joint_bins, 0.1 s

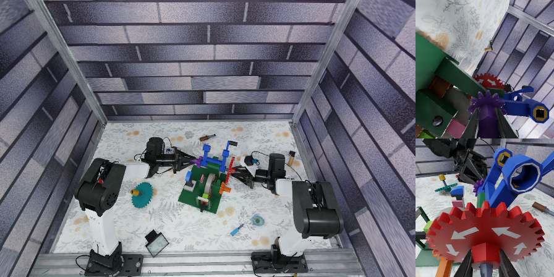R joints -2 93 34 18 -67 -38, 325 -165 127, 33 91 -26, 94 -35 0, 30. L joints -18 114 59 26 58 -91, 390 25 125, 16 -95 -26, 47 -16 87, 20. Camera -115 -36 903, 63 -1 -78, -2 -100 0

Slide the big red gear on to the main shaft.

129 129 128 130 129 130 0 128 128 128 128 128 128 0
